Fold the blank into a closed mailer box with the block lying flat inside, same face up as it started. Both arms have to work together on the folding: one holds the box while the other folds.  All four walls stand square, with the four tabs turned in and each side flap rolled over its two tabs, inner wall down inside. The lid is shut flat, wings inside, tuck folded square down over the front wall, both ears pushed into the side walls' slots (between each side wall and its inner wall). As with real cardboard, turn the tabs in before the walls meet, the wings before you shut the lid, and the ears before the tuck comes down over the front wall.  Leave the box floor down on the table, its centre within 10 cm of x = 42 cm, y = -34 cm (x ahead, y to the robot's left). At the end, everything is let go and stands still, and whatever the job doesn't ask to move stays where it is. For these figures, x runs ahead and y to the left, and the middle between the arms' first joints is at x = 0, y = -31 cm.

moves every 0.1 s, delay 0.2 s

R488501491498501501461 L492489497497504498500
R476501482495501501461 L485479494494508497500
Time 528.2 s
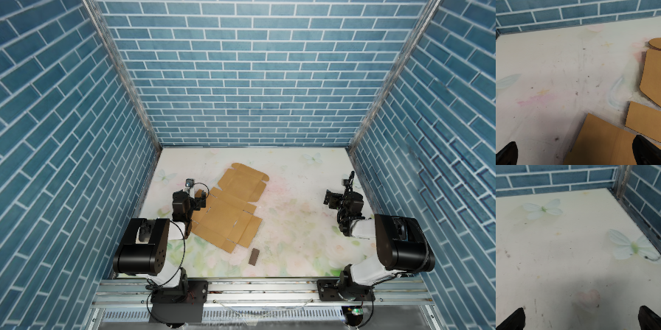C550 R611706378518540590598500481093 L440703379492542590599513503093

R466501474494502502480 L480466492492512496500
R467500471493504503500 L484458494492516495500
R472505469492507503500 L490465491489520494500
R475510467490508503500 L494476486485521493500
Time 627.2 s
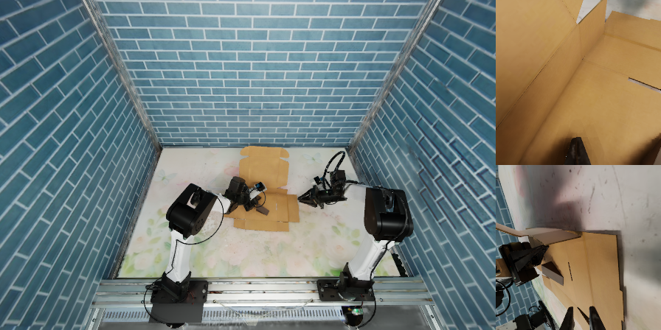C550 R562712370421557522554582480001 L518720378570559541545509411000

R486505545501501497500 L490533481488500508500
R486505547502502496500 L490533481488500508500
R490504539501503496500 L490533481488500508500
R487503526501504496500 L490533481488500508500
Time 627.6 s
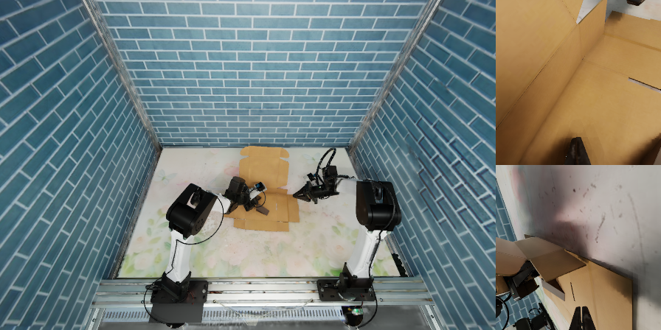C550 R556715381420557520554582482000 L518720378570559541545509411000

R484502517500505496500 L490533481488500508500
R481500511501507497500 L490533481488500508500
R480499508501509497500 L490533481488500508500
R481498498502514498500 L490533481488500508500
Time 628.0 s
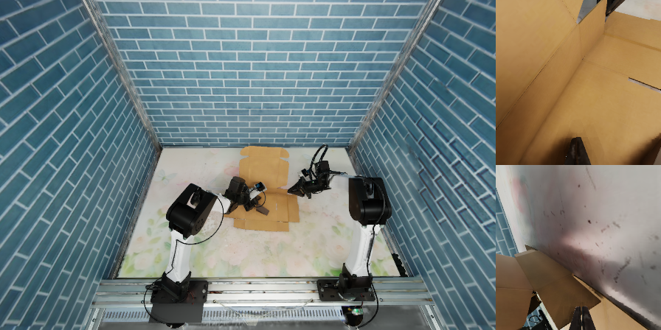C550 R552716384422559521556581480000 L518720378570559541545509411000

R482493491503518499500 L490534481489499508500
R485484492506522499500 L491534481489500508500
R490477503510525499500 L491534481489500508500
R498478513510523499500 L491533480488500508500
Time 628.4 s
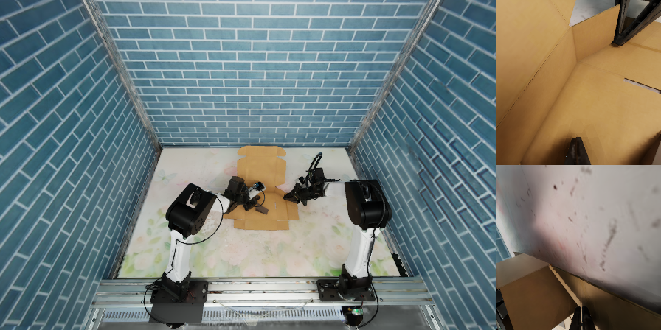C550 R546721374426563524555577468000 L517720378570559541545509411000

R501479518510522500500 L491533481489500508500
R500480519509520500500 L491533481489500508500
R499482514508518500500 L491533481489500508500
R499481514508515500500 L491533481489500508500
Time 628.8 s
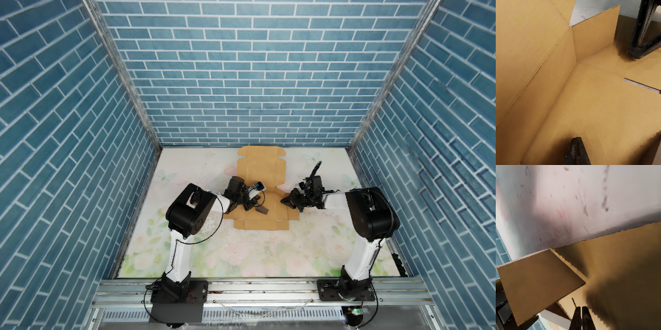C550 R543721372432563537551577461000 L517720378570559541545509411000

R499480515509513500500 L491533481489500508500
R499480515509511500500 L491533481489500508500
R497481513508510500500 L491533481489500508500
R498482513508509500500 L491533481489500508500
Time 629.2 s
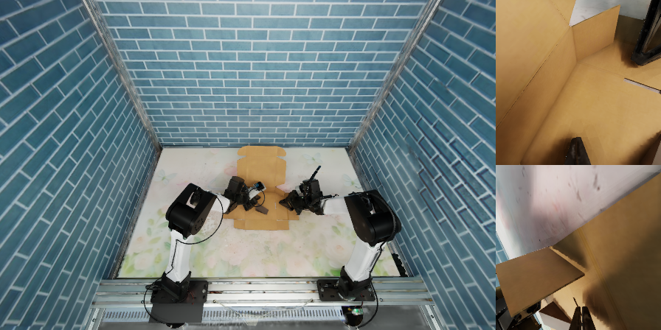C550 R541721371436564542548577458000 L517720378570559541545509411000

R500482514508508500500 L491533481488500508500
R503482515508507500500 L491533481489500508500
R504481515508507501500 L491533481489500508500
R503481514507506501500 L491533481489500508500
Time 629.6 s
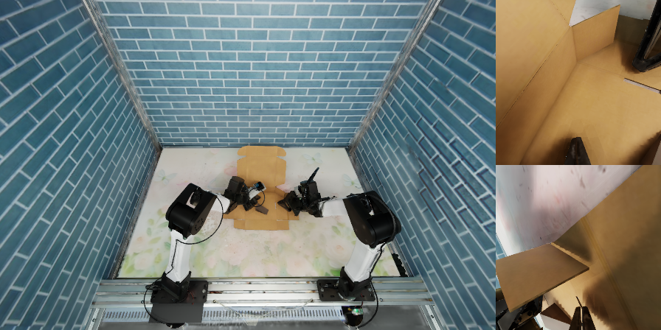C550 R540721370437564544548577457000 L517720378570559541545509411000

R503481514507506501500 L491533481489500508500
R503482514507505501500 L491534481489500508500
R503482514508505500500 L491533481489500508500
R503482514508505500500 L491533481489500508500
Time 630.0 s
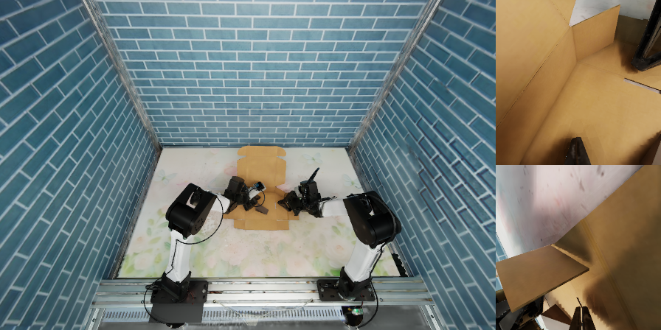C550 R540720371437564544547577456000 L517720378570559541545509411000

R503482514508505500500 L491533481489500508500
R503482514508505501500 L491533481489500508500
R503482513508505501500 L491533481489500508500
R502482513507505501500 L491533481489500508500
R503482513507505500500 L491533481489500508500
R502482513507505500500 L491533481489500508500
R502482513507505500500 L491533481489500508500
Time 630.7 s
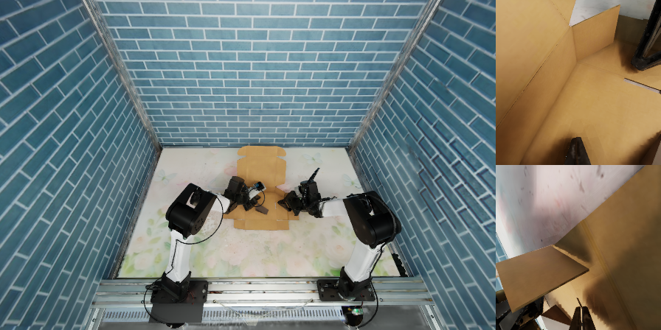C550 R540720371438564545547577456000 L517720378570559541545509411000

R502482513507505501500 L491533481489500508500
R503482513507505501500 L491533481489500508500
R503482513507505501500 L491533481489500508500
R503482513507505501500 L491533481489500508500
R503482513507505501500 L491533481489500508500
R503482513507505501500 L491533481489500508500
R503482513507505501500 L491533481489500508500
R503482513507505500500 L491533481489500508500
R502484512507504500500 L491533481489500508500
R502490509505503500500 L491533481489500508500
R502495506503502500500 L491533481489500508500
R501496505 L491533481489500508500
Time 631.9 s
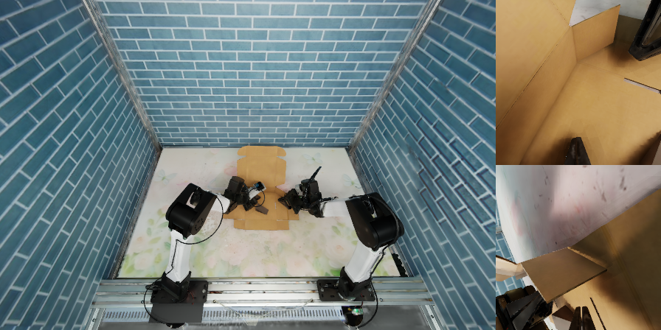C550 R540717373438561549546579459000 L517720378570559541545509411000

R501496505 L491533481489500508500
R502496505 L491533481489500508500
R513496502502497500500 L491533481489500508500
R525495499502491500500 L491533481489500508500
R533494499502486500500 L491533481489500508500
R534494498502483500500 L491533481488500508500
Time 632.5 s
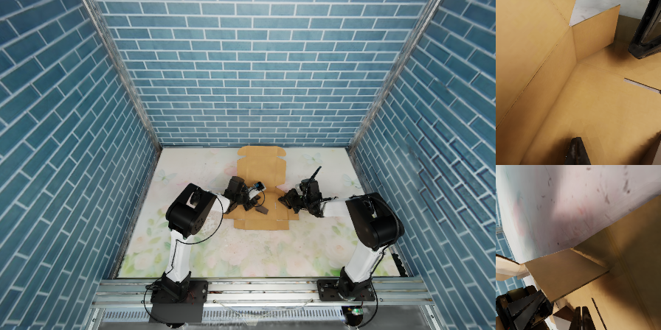C550 R542717373437561548546579460000 L517720378570559541545509411000

R524493505502479500500 L491533481489500508500
R516494511502477501500 L491533481489500508500
R508501515500477501500 L491533481489500508500
R503509513497479501500 L491533481489500508500
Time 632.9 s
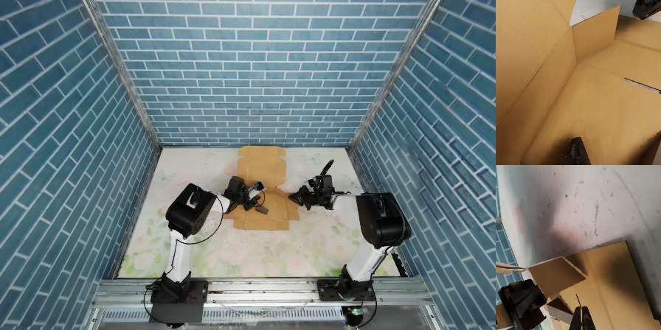C550 R554713378432560542551580470000 L517720378570559541545509411000

R496512510495482501500 L491533481489500508500
R493511508495485501500 L491533481489500508500
R494508503496489501500 L491533481489500508500
R492507500496492501500 L491533481489500508500
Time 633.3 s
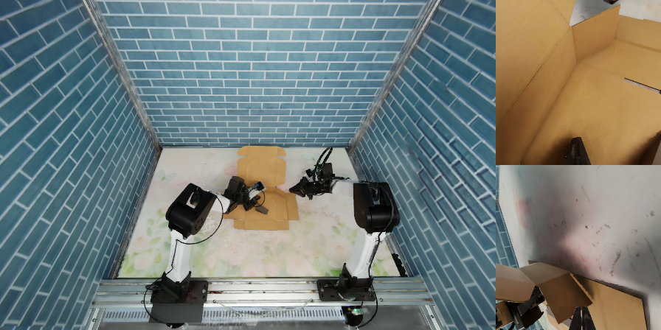C550 R554714386426560530556580479000 L517720378570559541545509411000

R489507498496494501500 L491533481489500508500
R489507500497496502500 L491533481489500508500
R487506499497496502500 L491533481489500508500
R487506499497497502500 L491533481489500508500
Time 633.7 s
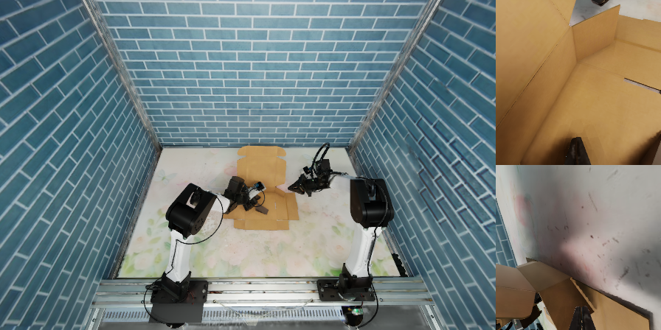C550 R553715387425560526557580481000 L517720378570559541545509411000

R487505501497498502500 L491533481489500508500
R488504502497499502500 L491533481489500508500
R489505502497500502500 L491533481489500508500
R492505503 L491533481489500508500
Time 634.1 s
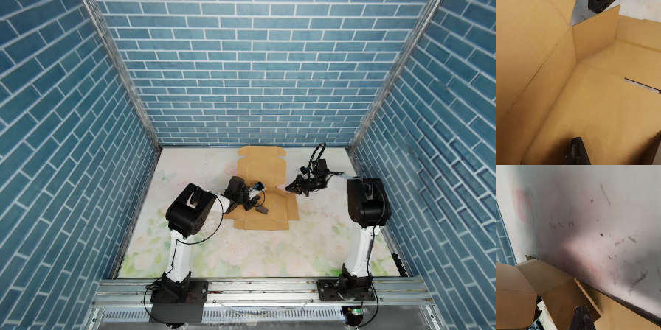C550 R550715386424560524557580481000 L517720378570559541545509411000

R495505503 L491533481489500508500
R498506503 L491533481489500508500
R498506503 L491533481489500508500
R498506502 L491533481489500508500
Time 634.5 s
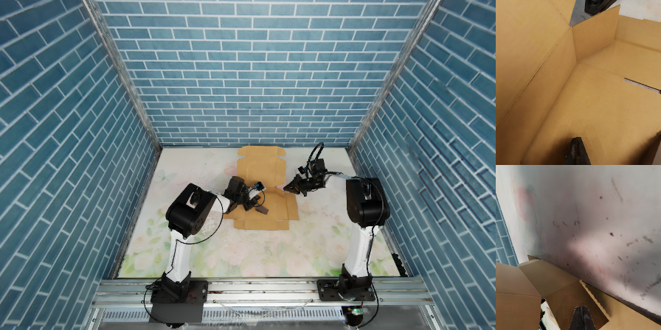C550 R548715387424560524557580481000 L517720378570559541545509411000

R498506502 L491533481489500508500
R498506502 L491533481489500508500
R498506502 L491533481489500508500
R498506502 L491533481489500508500
R498505502 L491533481489500508500
R498502501 L491533481488500508500
L491533481489500508500
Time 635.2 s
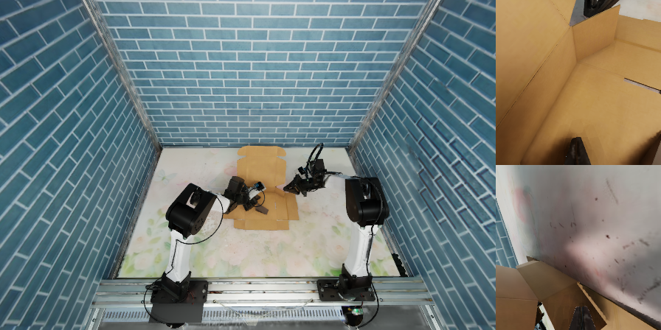C550 R548716387424560524557580479000 L517720378570559541545509411000

R499498500 L491533481489500508500
R499498500 L491533481489500508500
R499498500 L491533481489500508500
R499498500 L491533481489500508500
R499498500 L491533481489500508500
R499498500 L491533481489500508500
L491533481489500508500
L491533481489500508500
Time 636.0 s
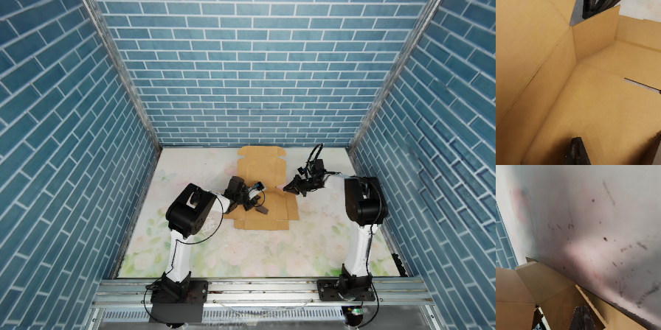C550 R548716387424560524557580479000 L517720378570559541545509411000

L491533481489500508500
L491533481489500508500
L491534481489500508500
R496501495500504499500 L491533481489500508500
R492500490500509499500 L491533481489500508500
R489500485500513499500 L491533481489500508500
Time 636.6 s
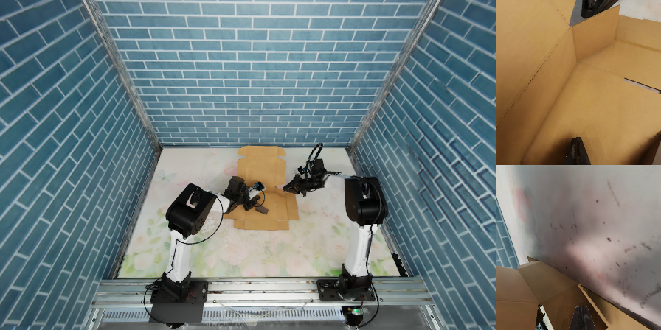C550 R548716387423559524556580479000 L517720378570559541545509411000

R490492487502517499500 L491533481489500508500
R492484496506520499500 L491533481489500508500
R496483501508521499500 L491533481489500508500
R499485505507517499500 L491533481489500508500
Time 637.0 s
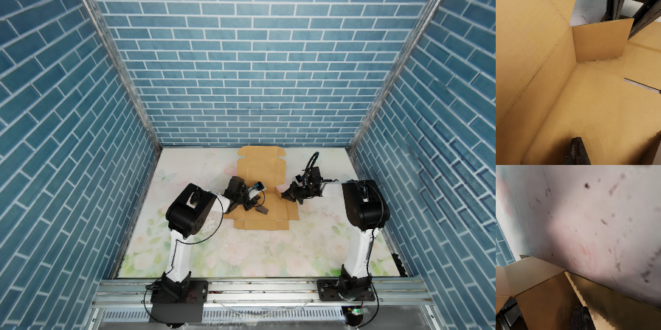C550 R543719378426562527554578469000 L517720378570559541545509411000

R500487508507515499500 L491533481489500508500
R500488508506513499500 L491533481489500508500
R499489504506512499500 L491533481489500508500
R500489505505509499500 L491533481489500508500
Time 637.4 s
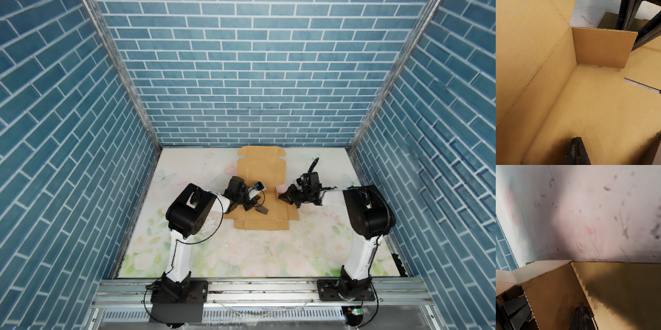C550 R540719377431562537550579464000 L517720378570559541545509411000

R500488505506509499500 L491533481489500508500
R499489505506509499500 L491533481489500508500
R498489502505509499500 L491533481489500508500
R499489503505507499500 L491533481489500508500
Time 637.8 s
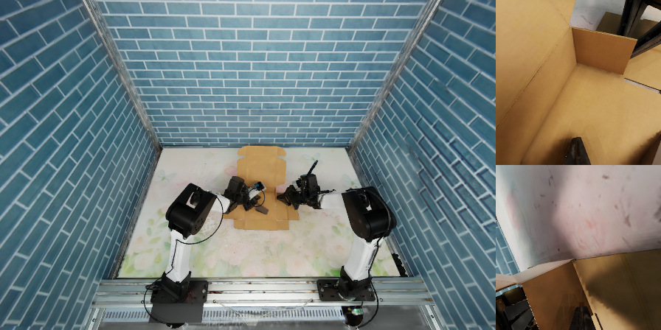C550 R538718376433562541549578461000 L517720378570559541545509411000

R502488505505506499500 L491533481489500508500
R505488507506505499500 L491533481489500508500
R505489506506505499500 L491533481489500508500
R505489505505504499500 L491533481489500508500
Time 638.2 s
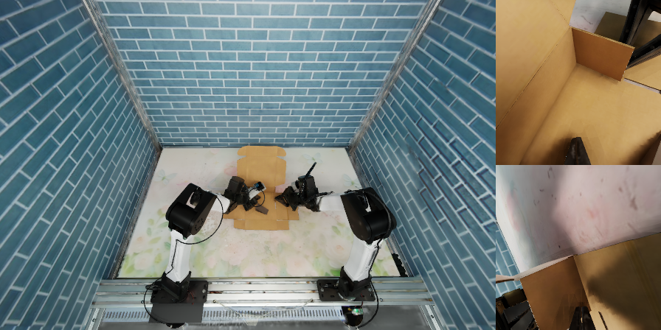C550 R537718375434562543548578460000 L517720378570559541545509411000

R505490504505504499500 L491533481489500508500
R504490504505504499500 L491533481488500508500
R504490504505504499500 L491533481489500508500
R504490504505503499500 L491533481489500508500
R504490504505503499500 L491533481489500508500
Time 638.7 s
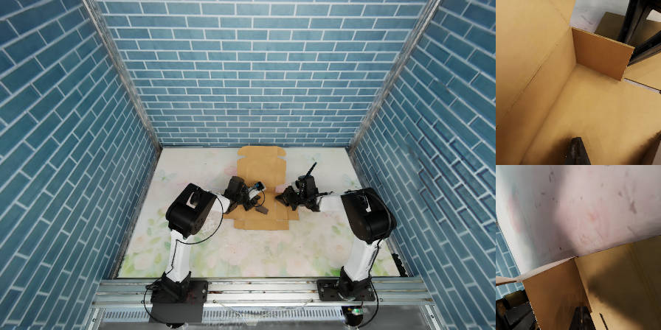C550 R537718376435562543548578460000 L517720378570559541545509411000

R504490504505503499500 L491533481489500508500
R505490504505503499500 L491533481489500508500
R505490504505503499500 L491533481489500508500
R504490504505503499500 L491533481489500508500
R504490504505503499500 L491533481489500508500
R504490504505503499500 L491533481489500508500
R505490504505503499500 L491533481489500508500
R505490504505503499500 L491533481489500508500
R504491504505503499500 L491533481488500508500
R504493503504503499500 L491533481488500508500
R503494502503503499500 L491533481489500508500
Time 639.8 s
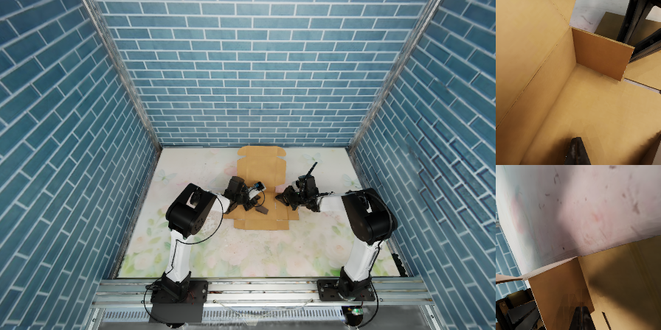C550 R537717376435561545547579461000 L517720378570559541545509411000

R503494502503502499500 L491533481489500508500
R503494503503502500500 L491533481489500508500
R503494502503502499500 L491533481489500508500
R503494502503502499500 L491533481489500508500
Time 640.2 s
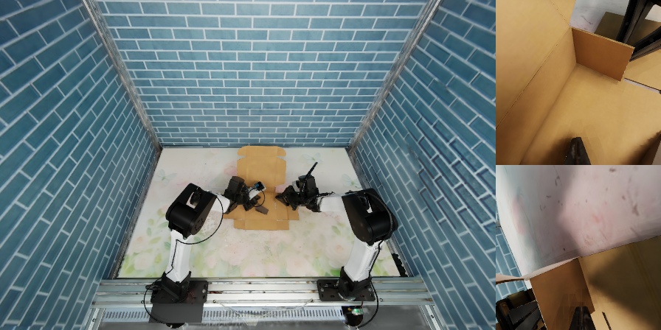C550 R537717376435562545547579461000 L517720378570559541545509411000

R503494503503502500500 L491533481489500508500
R513491502503502500500 L492519482489499508500
R523489502503502499500 L493504483489499508500
R523489501503501499500 L493501483488499508500
R524488488505498497500 L494486484490499507500
R521489472506494494500 L497471489493500505500
R514492473505494495500 L499473493496500503500
R511491470506492494500 L497471497500505501500
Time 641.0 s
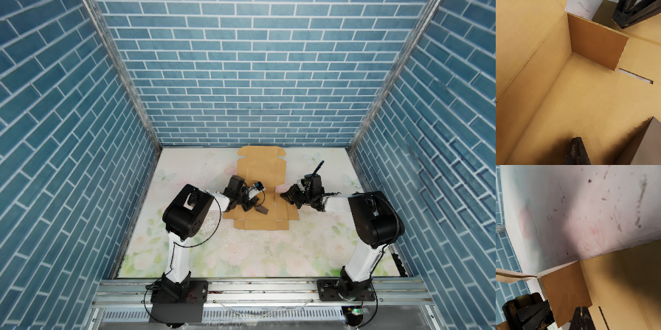C550 R544714374436561547549579463000 L514720374564568535546502411000

R509492467508491492500 L495469501504510498500
R510494457507491490500 L493466501506514496500
R509492455509490490500 L490467501507517495500
R509493456510490489500 L490467501508519494500
